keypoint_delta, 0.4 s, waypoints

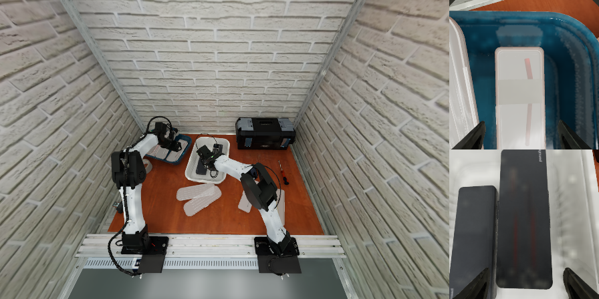R -55 723 473, 3 81 58, 99 5 -12, 78. L -337 731 607, 19 88 43, 94 -3 -34, 79. Camera 800, 1 78 63, 100 -1 0

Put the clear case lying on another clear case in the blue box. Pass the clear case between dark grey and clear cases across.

R602433484471535419486547390 L518449417534493427554506508
